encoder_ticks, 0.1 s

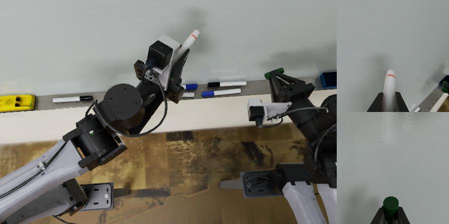R joints -3 27 28 -16 -18 -96, 259 -262 249, 92 28 -26, 25 8 97, 17. L joints -58 71 59 12 -20 0, 272 -20 379, 78 -62 -1, -62 -78 -2, 16. Camera 16 21 811, 29 -1 -96, -7 -100 -1
2016,2359,2372,1862,1839,959,17,1383,2859,2724,2180,1823,2047,16

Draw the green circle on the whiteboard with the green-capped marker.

2016,2359,2372,1862,1839,959,0,1359,2833,2687,2189,1783,2038,0
